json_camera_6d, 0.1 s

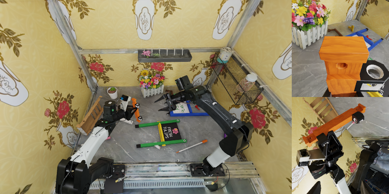R 74 50 707, -86 36 36, 40 92 3, 53. L -76 73 791, 69 -27 67, 72 32 -61, 28. Camera 889, -1 -65 -76
{"right": {"position": [0.074, 0.050, 0.707], "rotation": [0.322, -0.174, 0.931, 0.400, 0.916, 0.033], "gripper": 0.053}, "left": {"position": [-0.076, 0.073, 0.791], "rotation": [0.054, -0.907, -0.419, 0.724, 0.324, -0.609], "gripper": 0.028}}

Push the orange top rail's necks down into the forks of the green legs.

{"right": {"position": [0.066, 0.036, 0.653], "rotation": [0.141, -0.278, 0.950, 0.369, 0.905, 0.210], "gripper": 0.053}, "left": {"position": [-0.044, 0.055, 0.725], "rotation": [0.153, -0.632, -0.759, 0.597, 0.672, -0.439], "gripper": 0.000}}
